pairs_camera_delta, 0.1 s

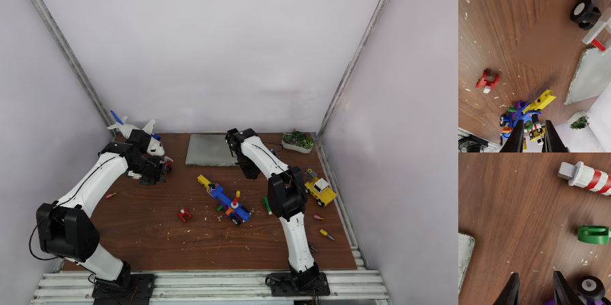R 101 93 937, 28 54 80, 36 71 -61, 36. L -256 98 849, 32 40 86, 7 -91 40, 24. Camera 896, 1 -63 -78

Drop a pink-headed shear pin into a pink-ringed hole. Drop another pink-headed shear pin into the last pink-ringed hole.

R: position x=+36 y=-3 z=-1 rotation rx=+2.4 ry=+3.3 rz=+4.2 grip=+1 | L: position x=-41 y=+2 z=+25 rotation rx=-3.9 ry=-9.0 rz=-1.2 grip=+1
